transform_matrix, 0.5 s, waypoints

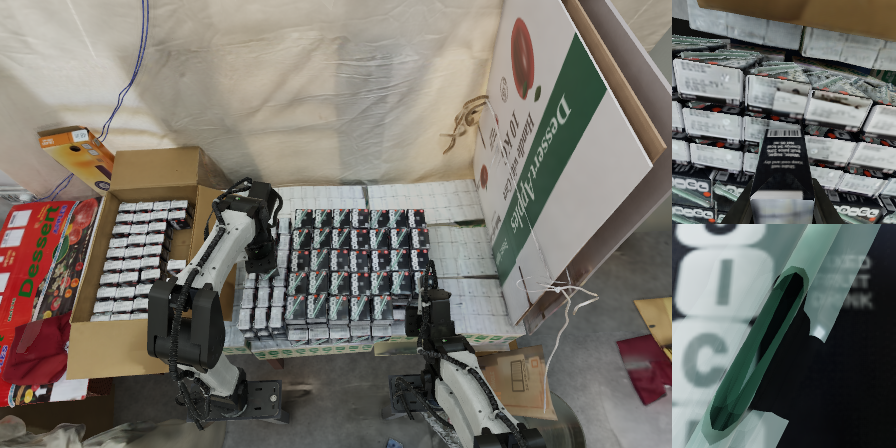R 195 -225 -2, 58 -1 -81, -2 -100 0, 47. L 290 161 114, -2 0 -100, 99 16 -2, 32. Camera -81 3 967, 49 -2 -87, -4 -100 0
right matrix: 0.814 -0.023 0.581 0.195 -0.019 -1.000 -0.012 -0.225 0.581 -0.001 -0.814 -0.002; gripper: 0.047
left matrix: -0.160 0.987 -0.018 0.290 0.987 0.160 0.002 0.161 0.005 -0.018 -1.000 0.114; gripper: 0.032

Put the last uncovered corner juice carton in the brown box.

right matrix: 0.857 -0.021 0.516 0.180 -0.017 -1.000 -0.012 -0.226 0.516 0.001 -0.857 -0.005; gripper: 0.040
left matrix: -0.157 0.987 -0.020 0.285 0.988 0.157 0.002 0.171 0.005 -0.019 -1.000 0.145; gripper: 0.026
